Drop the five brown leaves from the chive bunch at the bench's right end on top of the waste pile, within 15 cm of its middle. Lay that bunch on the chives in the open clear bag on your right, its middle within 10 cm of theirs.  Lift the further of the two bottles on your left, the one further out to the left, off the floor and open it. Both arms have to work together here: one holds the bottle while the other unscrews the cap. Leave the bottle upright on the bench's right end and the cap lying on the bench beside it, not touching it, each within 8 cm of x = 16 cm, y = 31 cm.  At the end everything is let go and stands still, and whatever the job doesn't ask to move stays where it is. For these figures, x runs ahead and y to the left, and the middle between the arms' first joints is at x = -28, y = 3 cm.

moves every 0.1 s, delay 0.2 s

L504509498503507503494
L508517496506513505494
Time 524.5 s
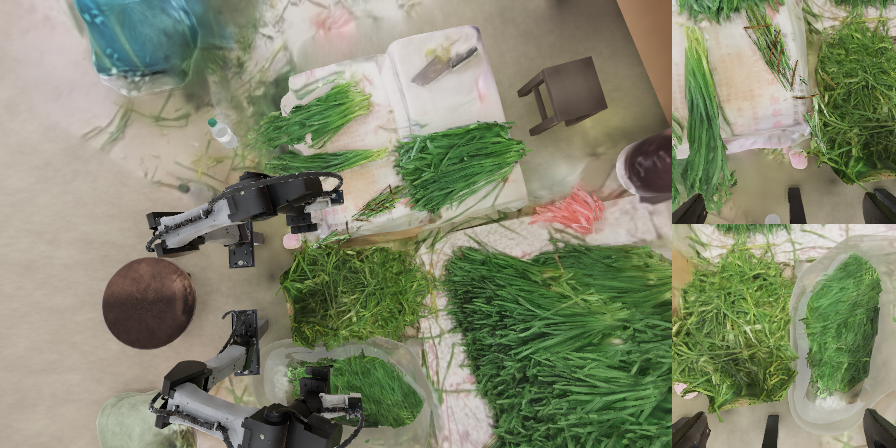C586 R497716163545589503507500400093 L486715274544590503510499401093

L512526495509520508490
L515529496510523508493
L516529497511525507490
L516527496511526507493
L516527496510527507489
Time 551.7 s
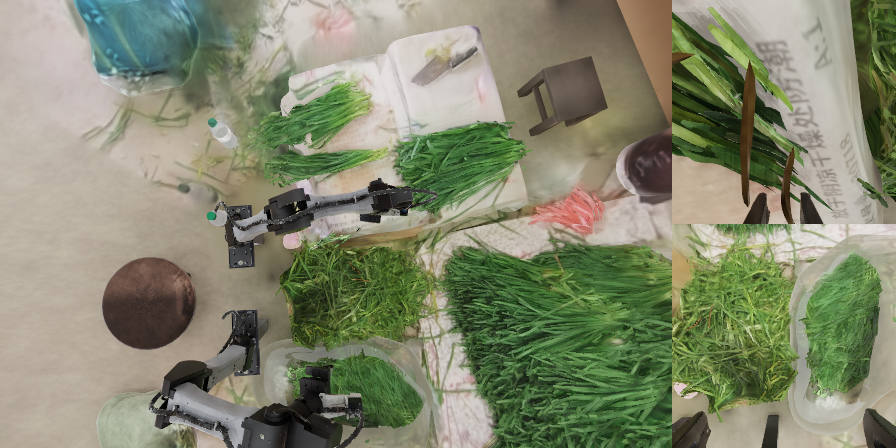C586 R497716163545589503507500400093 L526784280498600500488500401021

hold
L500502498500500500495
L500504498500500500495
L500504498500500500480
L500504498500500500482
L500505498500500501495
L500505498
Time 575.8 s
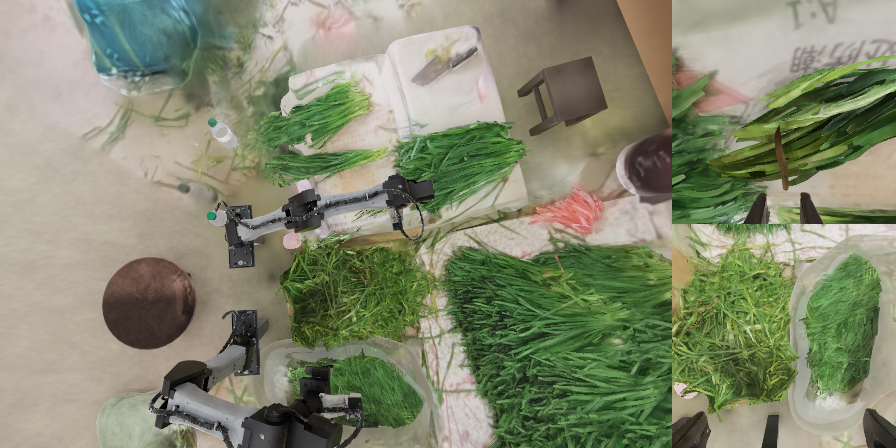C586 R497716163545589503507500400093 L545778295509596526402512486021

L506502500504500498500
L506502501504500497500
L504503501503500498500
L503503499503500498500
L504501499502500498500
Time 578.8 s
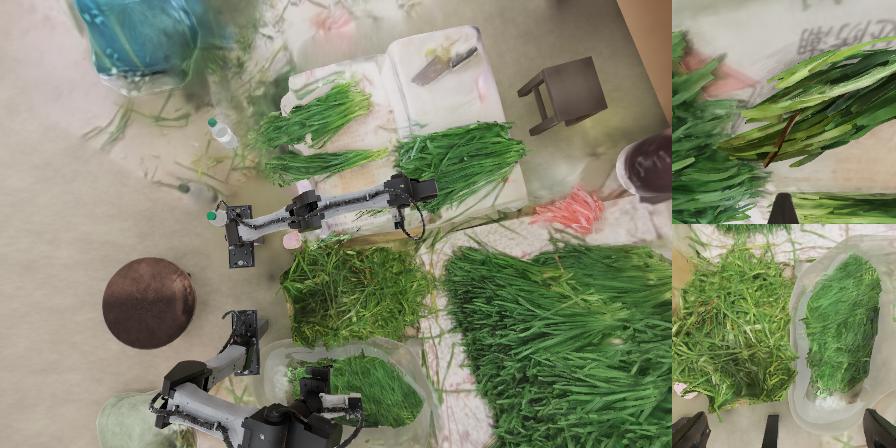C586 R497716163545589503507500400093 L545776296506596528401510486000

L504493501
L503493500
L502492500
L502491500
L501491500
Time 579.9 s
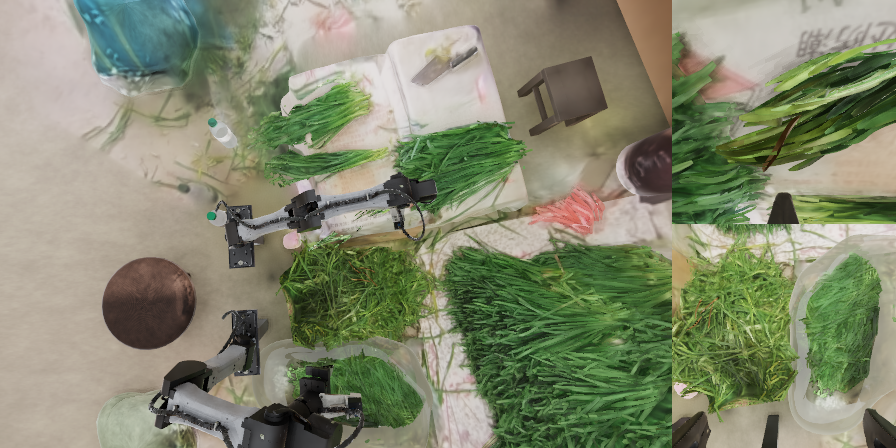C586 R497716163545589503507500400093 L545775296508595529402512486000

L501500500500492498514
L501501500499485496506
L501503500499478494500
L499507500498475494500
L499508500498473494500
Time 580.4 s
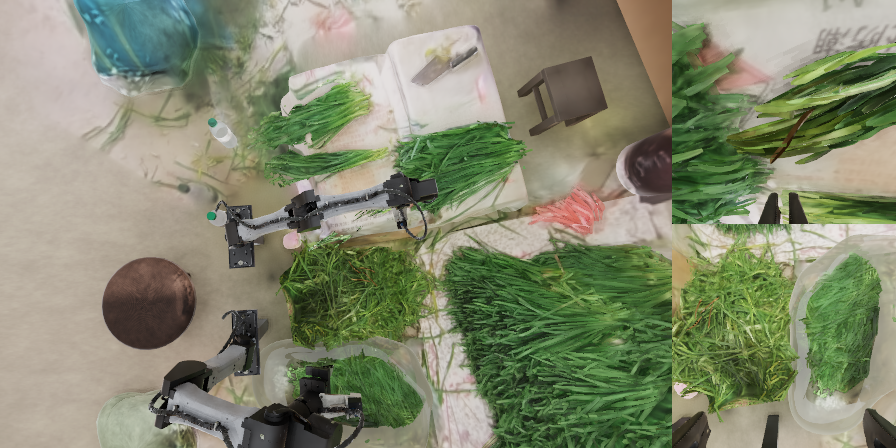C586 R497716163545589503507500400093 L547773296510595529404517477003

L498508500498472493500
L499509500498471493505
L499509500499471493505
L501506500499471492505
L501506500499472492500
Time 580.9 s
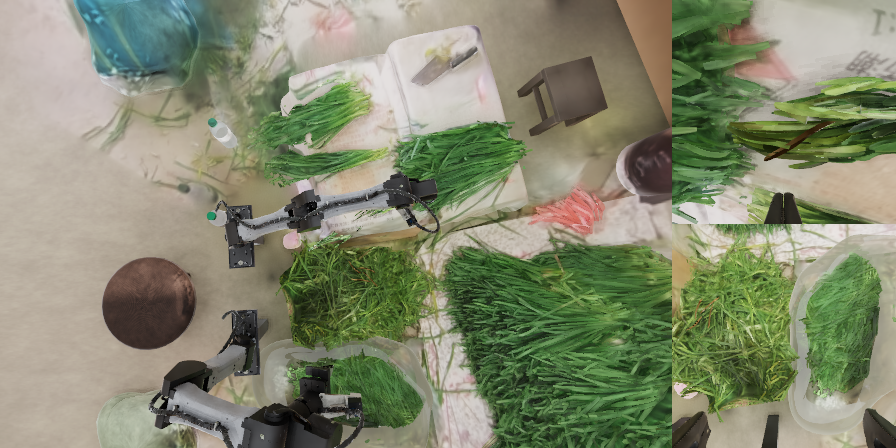C586 R497716163545589503507500400093 L546774296509595529418523447004

L501507501499471491500
L501507502499471491500
L501506501500471491500
L503502502500471490500
L503502502500471490505
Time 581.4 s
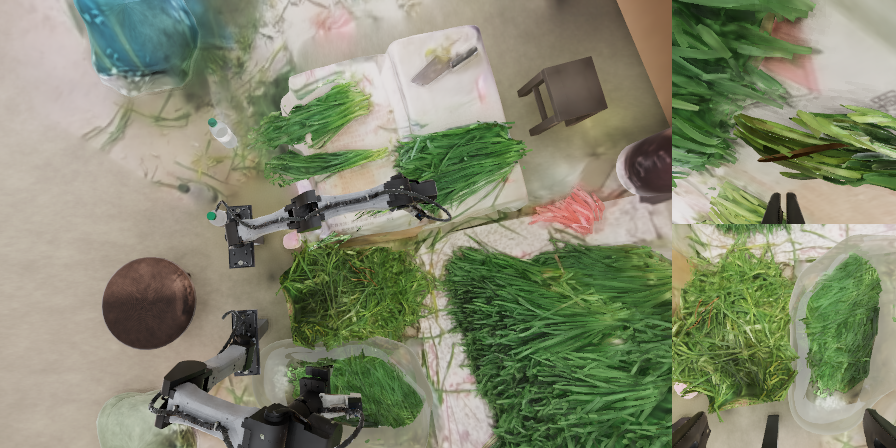C586 R497716163545589503507500400093 L546775296508595529442528423005

L502502502500471490505
L502502503500471490500
L502502503501471490500
L502501502501471490500
L502501502501471490500
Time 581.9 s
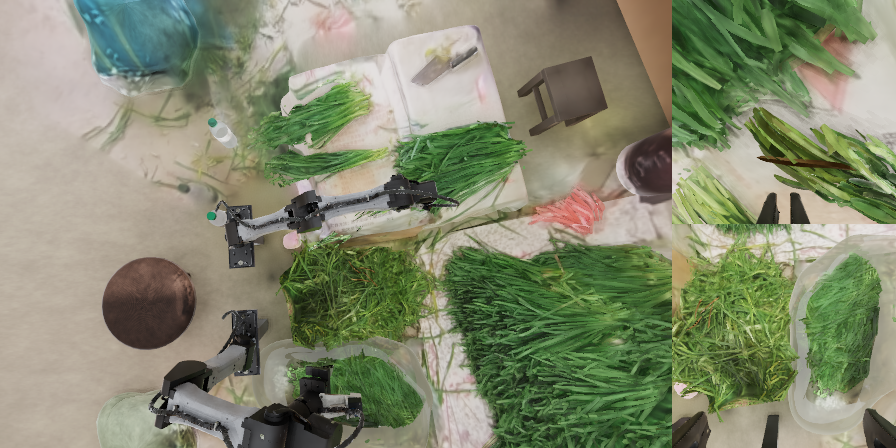C586 R497716163545589503507500400093 L547776296509595529474530408010

L502501503501471490500
L502501503501471489500
L502501504501471489506
L502501504501472489506
L503499504501472489500
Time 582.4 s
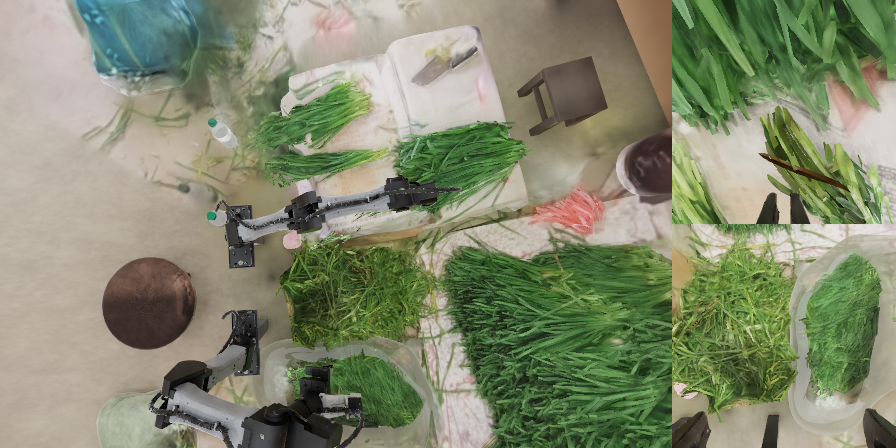C586 R497716163545589503507500400093 L547776295509595530509529405012

L503499504501471489500
L503499504501471489500
L503500504501471489500
L503500504501471488500
L503500504501471488500
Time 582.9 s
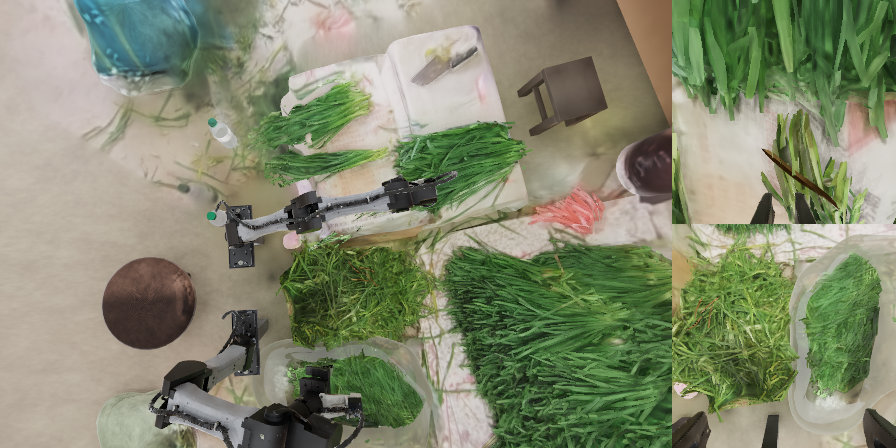C586 R497716163545589503507500400093 L547776295510595530542523412015

L502500504501471489506
L503499505501472489506
L503499505502472489500
L503499505502471488500
L503500505502471488500
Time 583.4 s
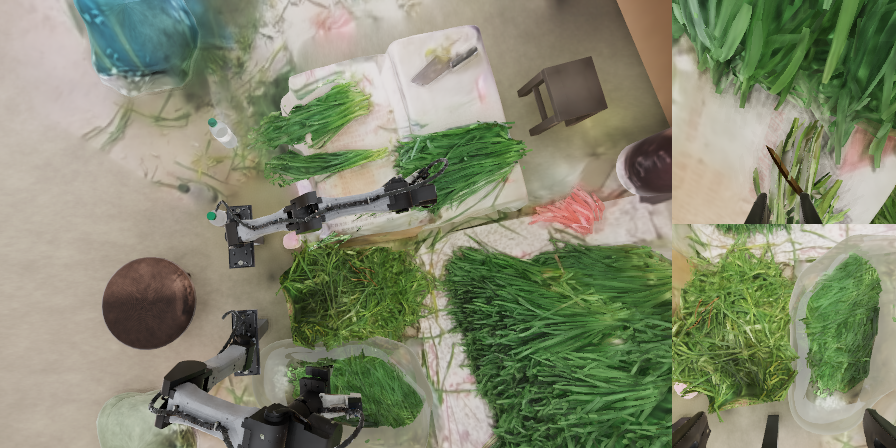C586 R497716163545589503507500400093 L548777295511594531571514431020

L502500505501471489500
L501500505501472489500
L501499506501472489500
L501500506502479492500
L500499505503486495500
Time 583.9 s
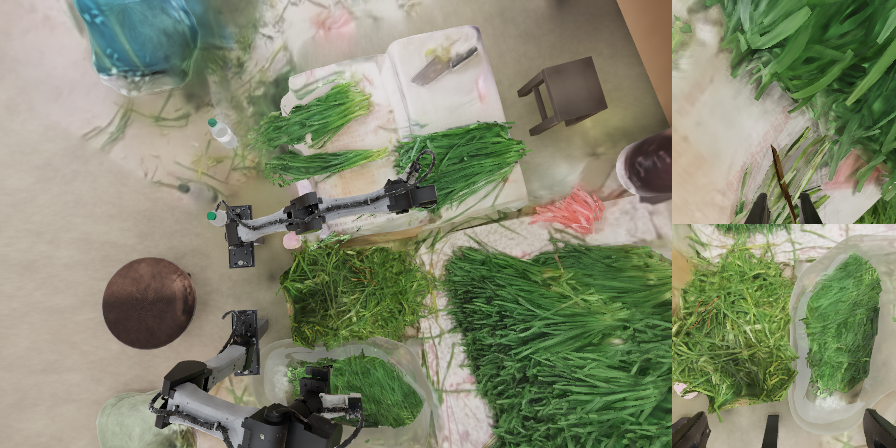C586 R497716163545589503507500400093 L549777295513594532590502457020

L500499505504492497500
L500499505504495499500
L499500505505497500500
L499500505505498500500
L499500504504499500500
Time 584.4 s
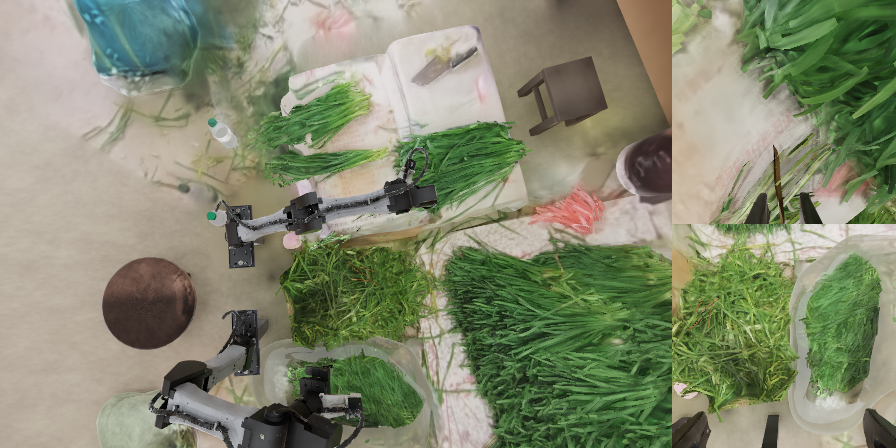C586 R497716163545589503507500400093 L549777295513594533595498467020

L499500503
L500499502
L500499501
hold
hold
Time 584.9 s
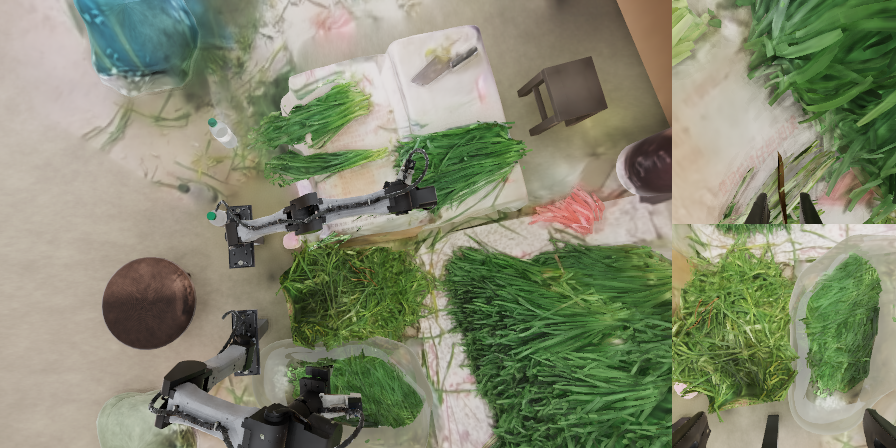C586 R497716163545589503507500400093 L549777296513592536595499468020

hold
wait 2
L499503498
L498504496
L498505496
L499505496
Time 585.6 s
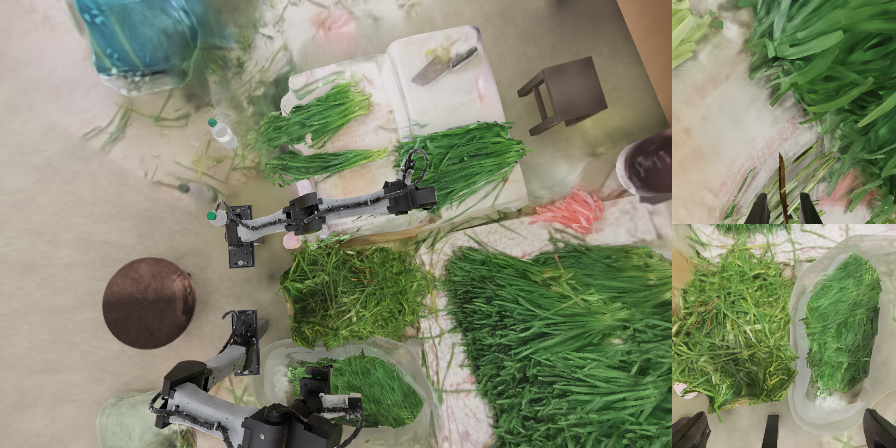C586 R497716163545589503507500400093 L548777296512592536595500468020

L500505497
L501505498
L502505498
L503506499
L502506499
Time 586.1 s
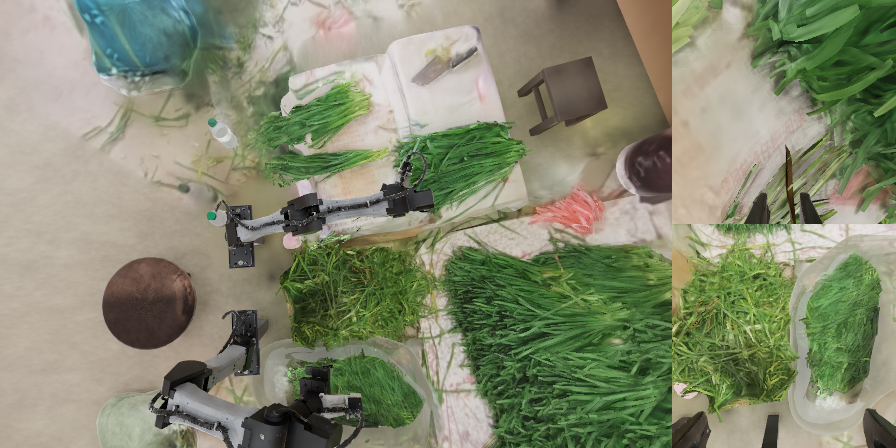C586 R497716163545589503507500400093 L547780295512592536595500468020

L501507499
L501508500
L501507500
L501508499
L501511499
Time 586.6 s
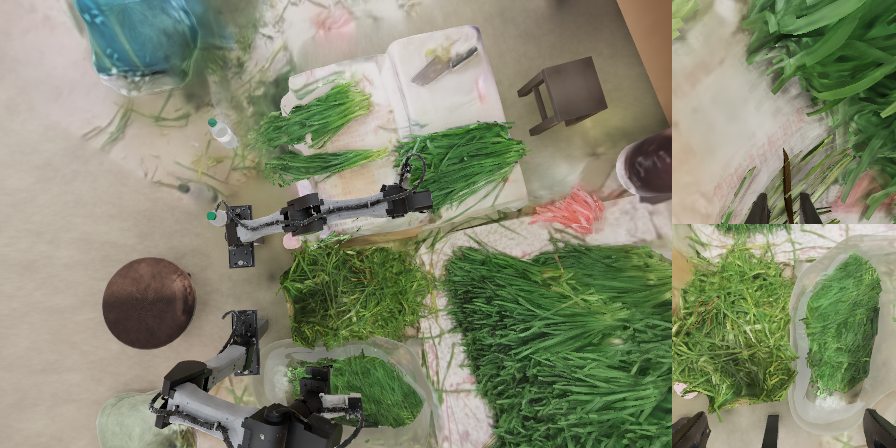C586 R497716163545589503507500400093 L547782295513592536595500468020

L501511499
L501513499
L501515499
L501516499
L501518499
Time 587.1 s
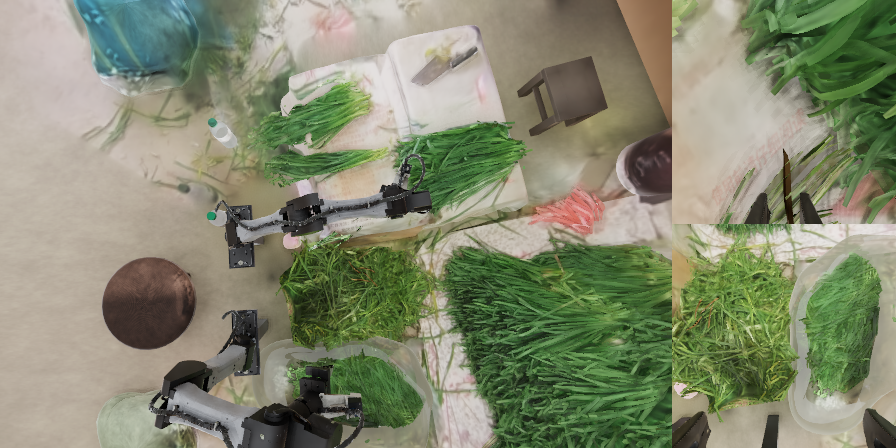C586 R497716163545589503507500400093 L547783295514592537595499468020

L500500500500500500500
hold
hold
hold
L500504500
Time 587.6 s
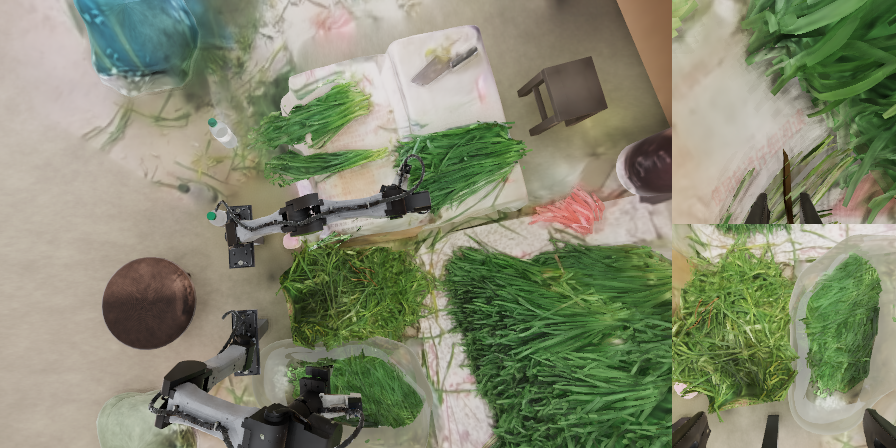C586 R497716163545589503507500400093 L547782295514592538595499468020

L500506500
L500506500500500500479
L500506500500500500479
L499509499499500501493
L499508499
L499508499
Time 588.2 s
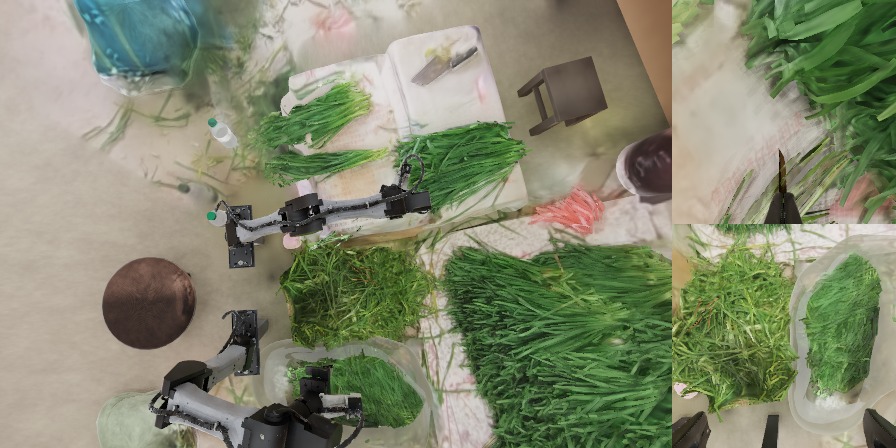C586 R497716163545589503507500400093 L547782295515591538595498468003

L499507499
L499483499
L499458499
L500461499
L497478499
L488505498498500507498
L489510498498500507498
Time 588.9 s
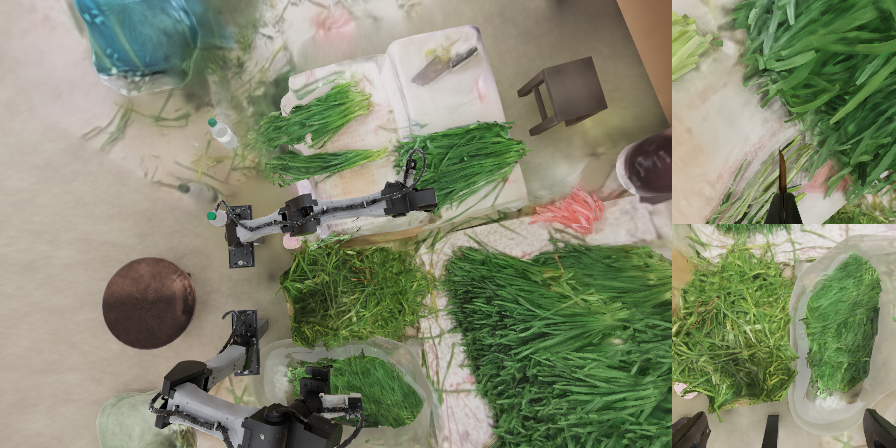C586 R497716163545589503507500400093 L550769295520590539594493468003

L494509499499500504498
L497508499499500503498
L498508499
L499507499
L500504500
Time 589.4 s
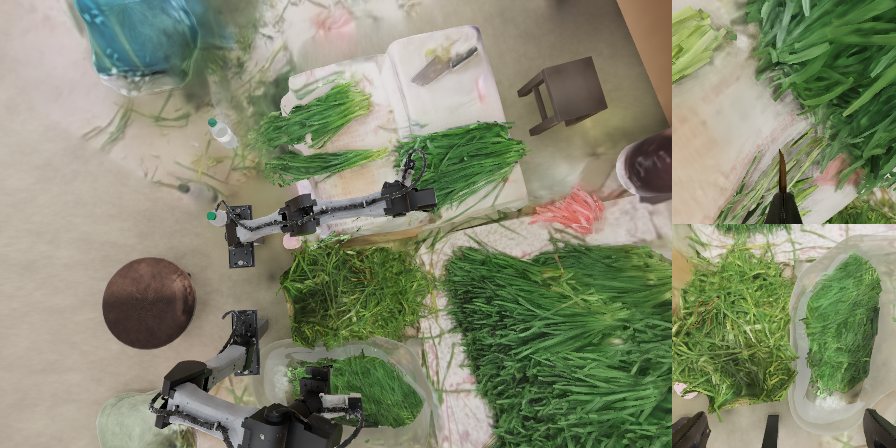C586 R497716163545589503507500400093 L547771295514591538595498468003

hold
L502498500
L502497500
L502497501
L501498501
hold
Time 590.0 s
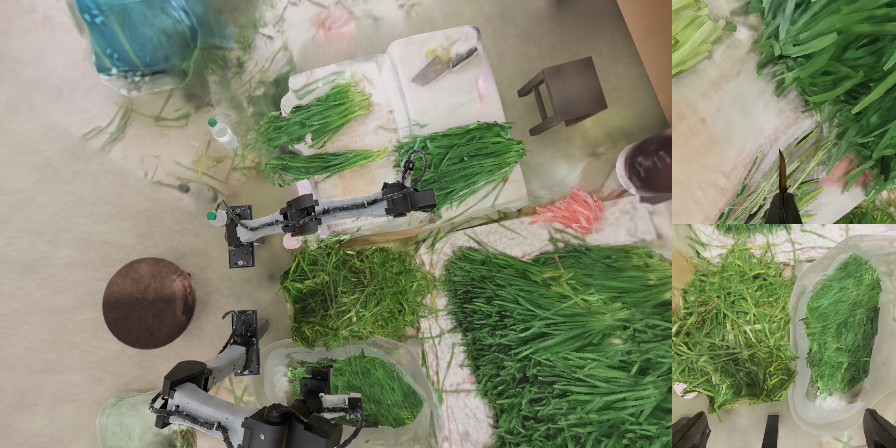C586 R497716163545589503507500400093 L547772295514592537595499468003

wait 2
L496500488499503502498
L493499476499507504498
L488498464498511506498
L486494456498513506498
L486484455498515504498
L487478457498514502498
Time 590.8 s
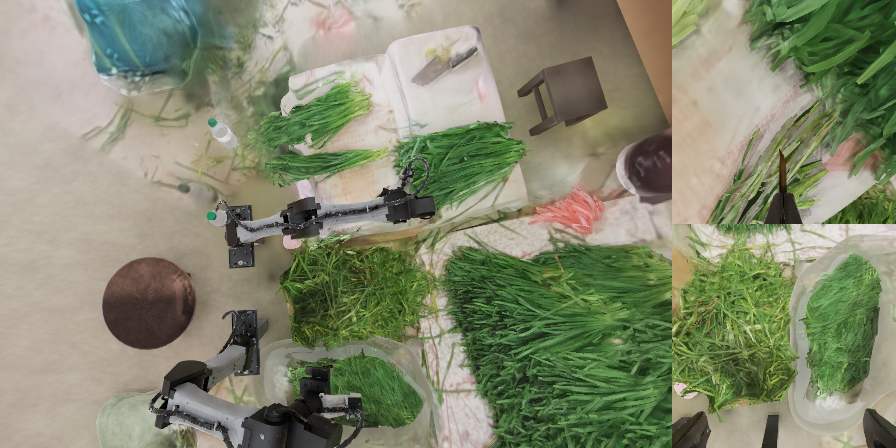C586 R497716163545589503507500400093 L544777286509593535592506461003

L487478459497514502498
L487482459497514503498
L485486459497515504498
L483488458497515505498
L482487458497515505498
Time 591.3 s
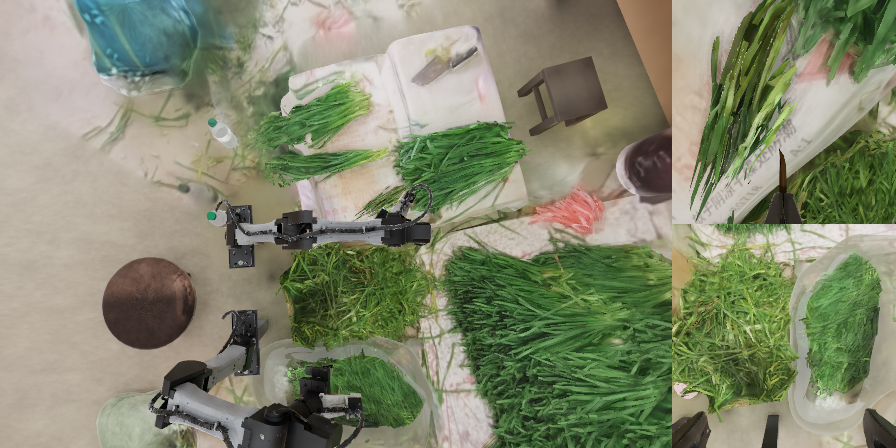C586 R497716163545589503507500400093 L541774269510595530583508446003

L483485458497515504498
L482486459497515504498
L482488459497515504498
L482492460496515504498
L482496460496515504498
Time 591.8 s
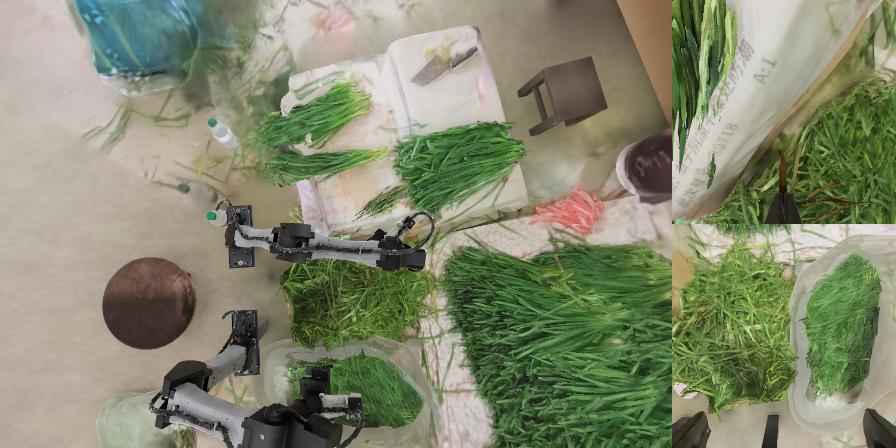C586 R497716163545589503507500400093 L536775251508596525571512431003

L482501462496514504498
L484504463496514503498
L487509465496513502498
L489512466496512501498
L492517468496512500498
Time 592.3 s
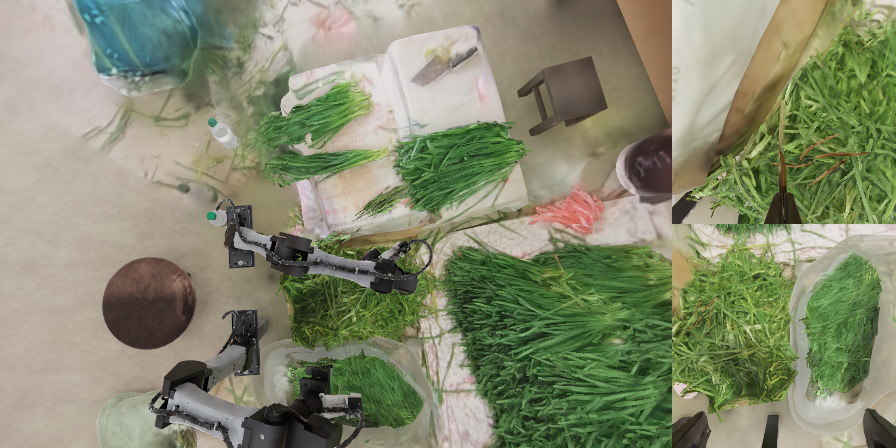C586 R497716163545589503507500400093 L530780236504598520557515419003

L492522470496511500498
L493527472496511500498
L493531472496510501498
L493535472497510502498
L492538472497511503498
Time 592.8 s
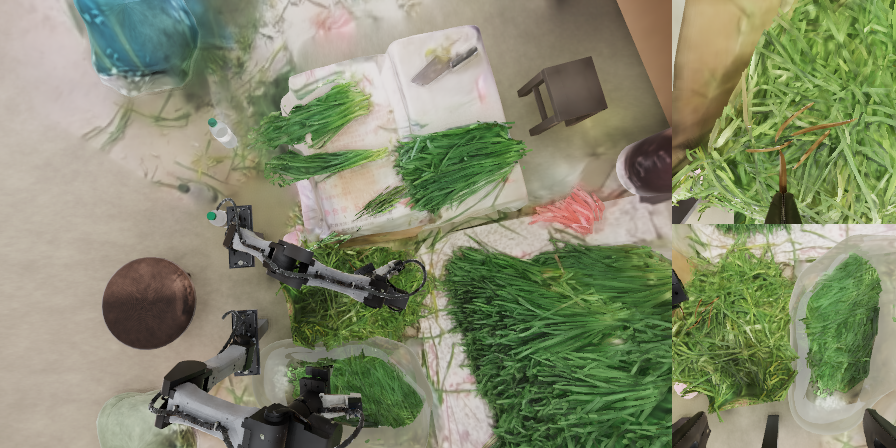C586 R497716163545589503507500400093 L526788224505599516546512412003

L490538473497511503498
L490536474497510502498
L493524482498507501520
L496514490498505501520
L498506497499503501514
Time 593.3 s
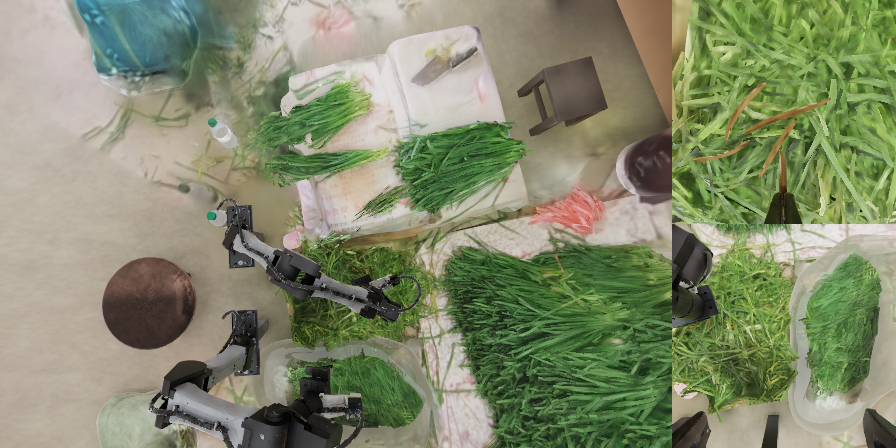C586 R497716163545589503507500400093 L523802214504599512536510407007

L498504500
L497504500
L497504500
L493491508501500500500
L489478515502499499500
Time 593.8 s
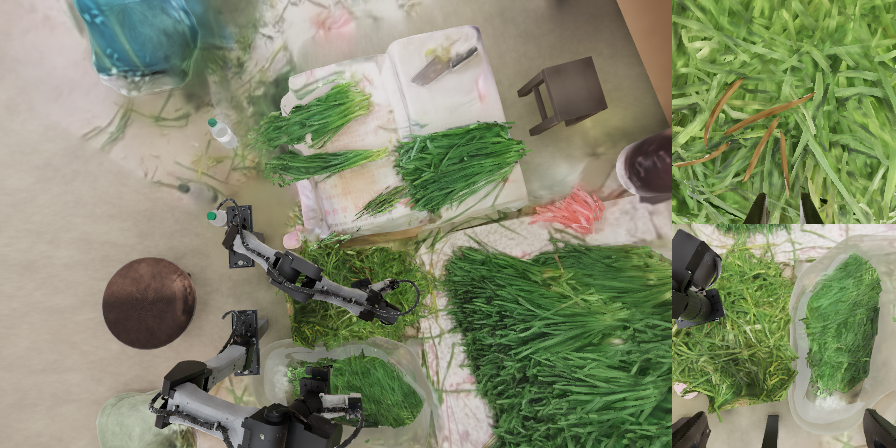C586 R497716163545589503507500400093 L523802213504599511534509406021

L488469518502499498500
L494451519501498494505
L498442522501497492505
L495444524503497493500
L489450529504497495500
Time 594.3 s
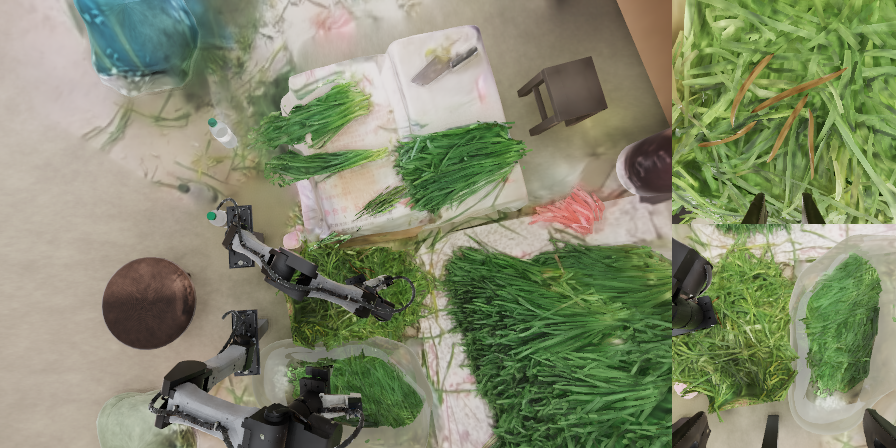C586 R497716163545589503507500400093 L518796218504599512535510407025

L484455532505497496500
L482458534505497496500
L482461537505497495508
L482464539505497494508
L481469539505497494500
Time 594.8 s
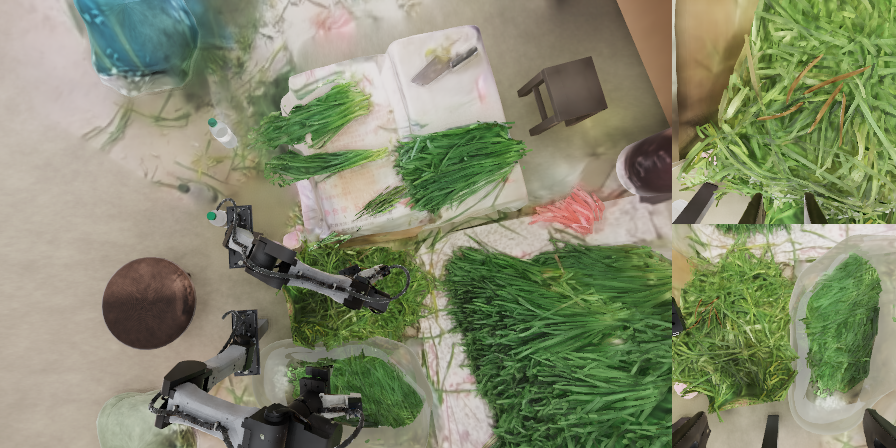C586 R497716163545589503507500400093 L513782227507599515539511408029

L481474541505497494500
L481479542505497493500
L483482541505497493500
L484485541505497492507
L486486540505498491507
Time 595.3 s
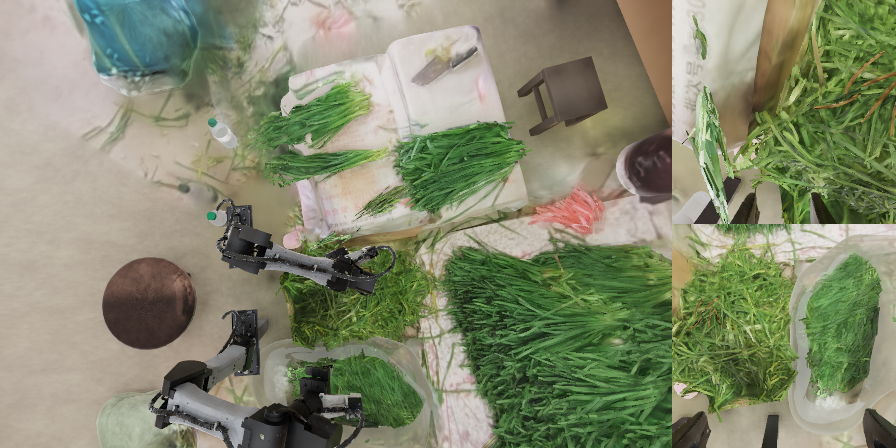C586 R497716163545589503507500400093 L502776243508598520543515411032

L485487540504498491500
L485487541504498491500
L486487541505498491500
L486488539505498491500
L486489539505499491507
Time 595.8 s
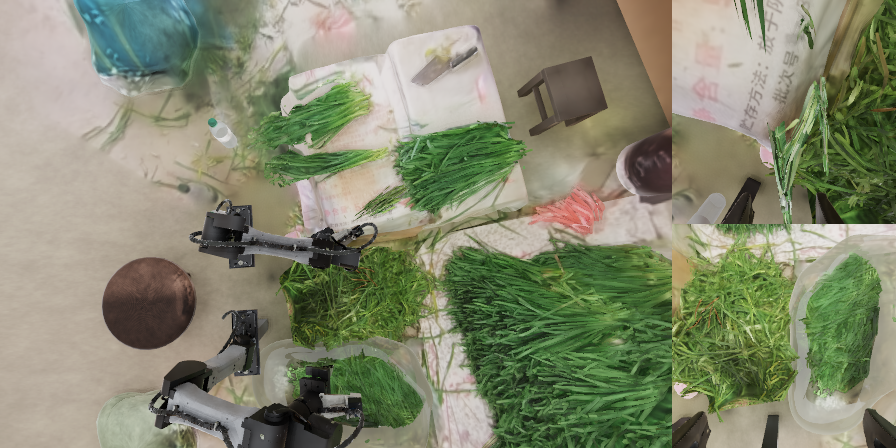C586 R497716163545589503507500400093 L494775258512597523548515414039

L485489541505499491507
L485489540505499492500
L485489540506499492500
L484490539506500492500
L484491538506500492500
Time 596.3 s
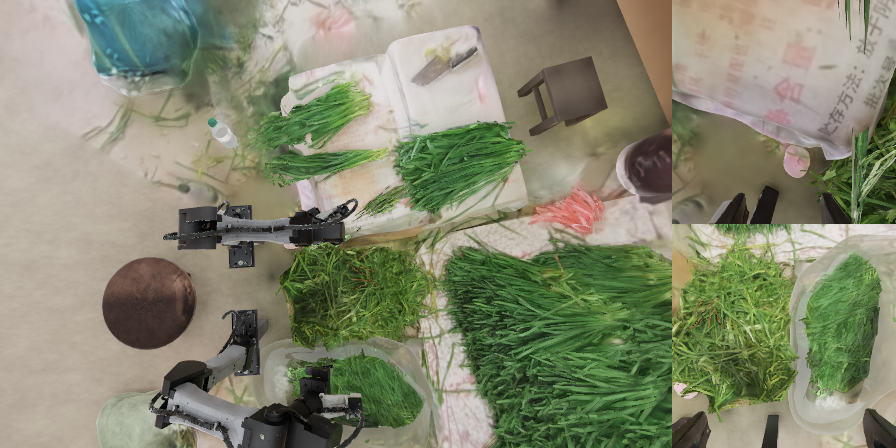C586 R497716163545589503507500400093 L485774273516595527553515416045

L482490538506500492507
L482491537505500492507
L483491535505501492500
R502507513499498501500 L482492533504501492500
R504513526499495502500 L481492532505502492500
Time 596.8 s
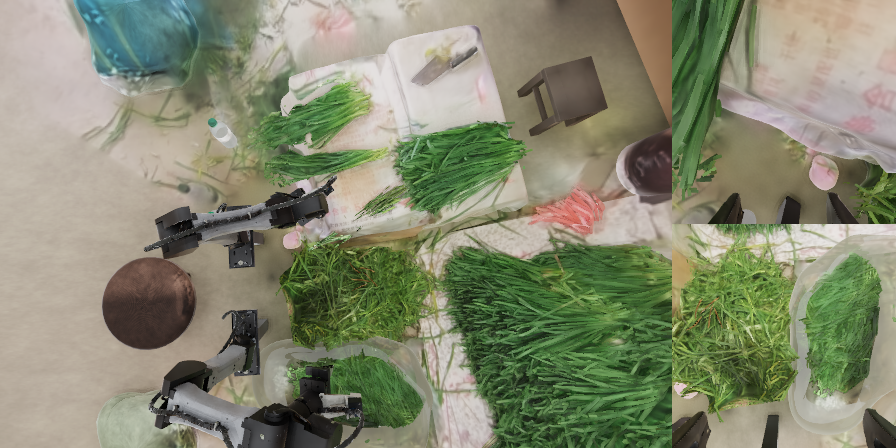C586 R497716163545589503507500400093 L474773288519593532558516420051

R505518533498494503500 L481492531505502492500
R506518534498495502500 L480492530505503491508
R508518533498497501500 L479492530505503491508
R509518533498498501500 L480492529505503491500
R510519533498498501495 L480491528506504491500
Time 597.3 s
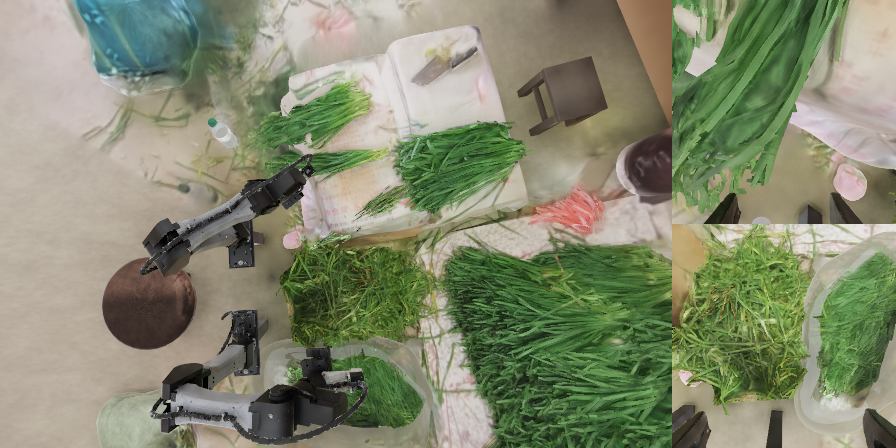C586 R497723176540591507518500402093 L462773301521591536563515424058

R512520533498498501495 L479492528506505491500
R512522532497498501500 L479492526507505491500
R512522534497497501500 L479491526507505491507
R512522535498497501500 L478490525508505491507
R511521534498497501500 L478490525508505491500
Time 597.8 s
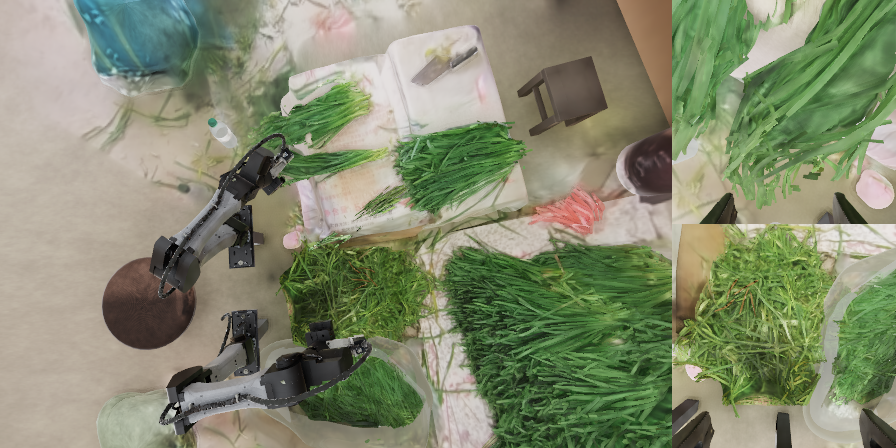C586 R499730191536593508527498404089 L448773312525589538568512427062

R511521534498497501500 L477491524508506492500
R511522536498496501500 L476493524508506492500
R510522535498496501500 L476491524508506492500
R510522536498496502495 L476488526510506492508
R510521537498496501495 L475484528511506492508
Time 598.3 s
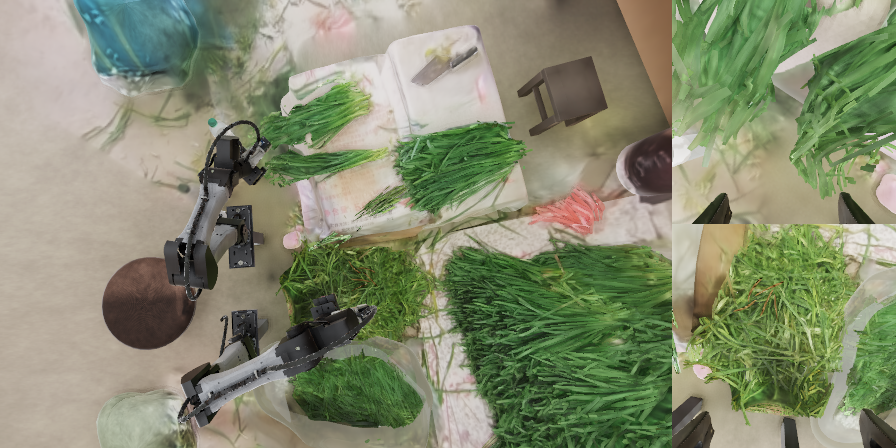C586 R502739207532594510536498407089 L433775319529587540572508431065

R511519536499495501500 L474482530513505493500
R512516538500495499500 L472482531513505493500
R513514539500495499500 L471483530512505494500
R512514540500495499500 L471484529512504494500
R512516541500494500500 L470484529512504494507
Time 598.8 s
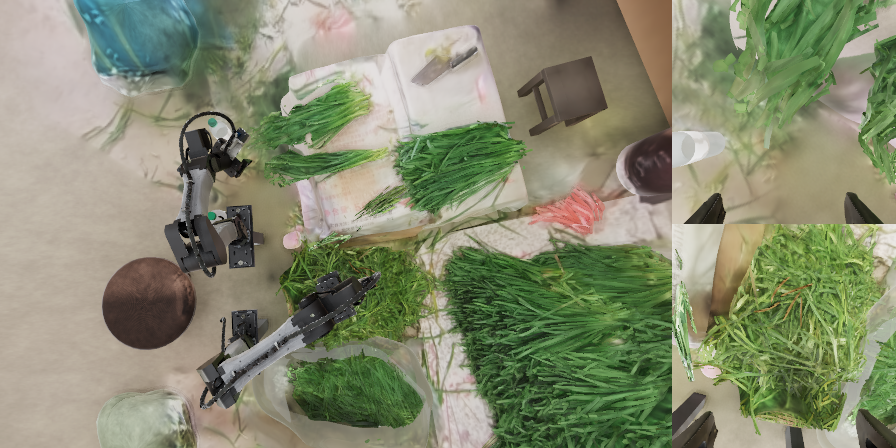C586 R504748221527596511544498410085 L419775327535583543574504433072

R510517540500494500500 L469485528511503494507
R510517539500494500500 L469485527510503495500
R509517541500494500495 L469485526510503494500
R509518542501494501495 L469486524509503494500
R508518541501494501500 L469487523508502493500
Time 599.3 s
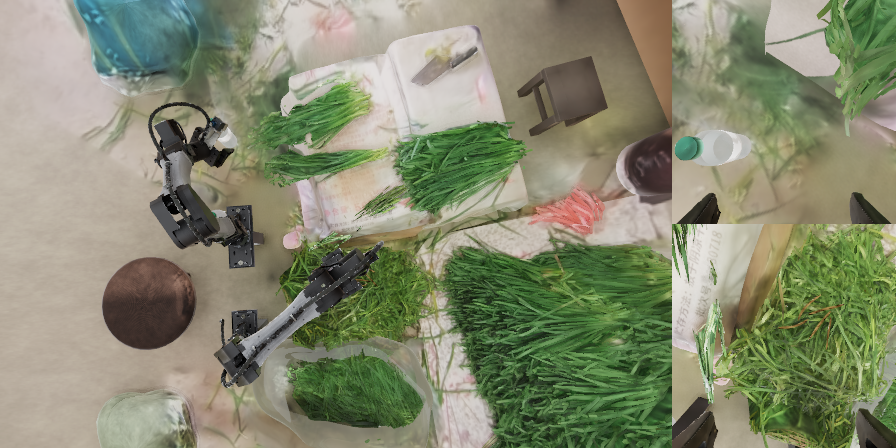C586 R507756236524596512552497415083 L403775336538579548575504434078

R507520541501494502500 L469488522508502493508
R506521541500493502500 L469488522507501493508
R506521540500493502500 L470488520507501493500
R505524538500494502500 L469488521507501493500
R505526535500494502500 L469488520507501493500
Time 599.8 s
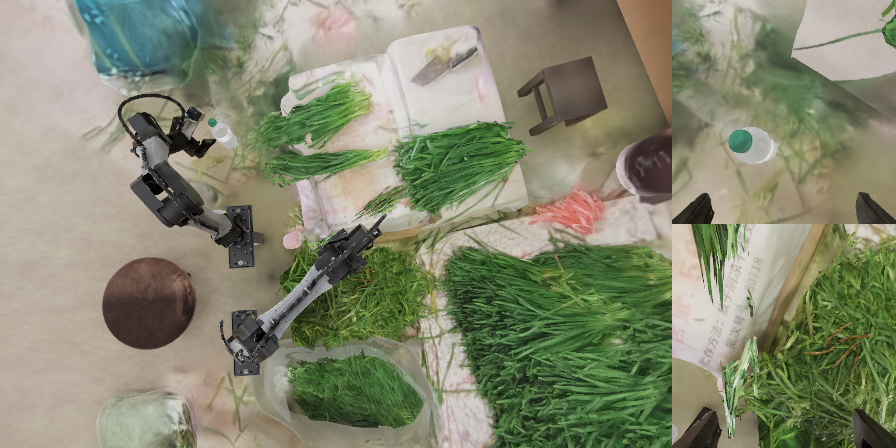C586 R511763252522597514559498419080 L388775345542574552577502436086

R504526532500495502500 L472488518506500493500
R503520524500496501500 L482488512505501493500
R502517520500497501500 L487488510505501493507
R502514517 L490489509504501493507
R503514516 L489489510504500494500
